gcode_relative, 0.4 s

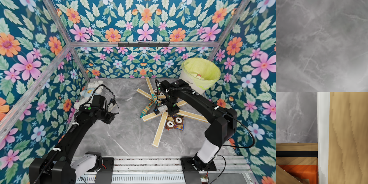R 283 -145 167, -6 -5 -100, 92 39 -7, 63. L 265 251 135, 35 -19 -92, -49 -87 0, 51. Camera -46 62 799, 62 0 -78, 0 -100 0

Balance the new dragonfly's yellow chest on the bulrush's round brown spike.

T1 G91 G1 X16.8 Y-68.7 Z26.2 A1.2 B-1.7 C0.7 S21.7
T2 G91 G1 X0.0 Y0.0 Z0.0 A0.0 B0.0 C0.0 S51.5
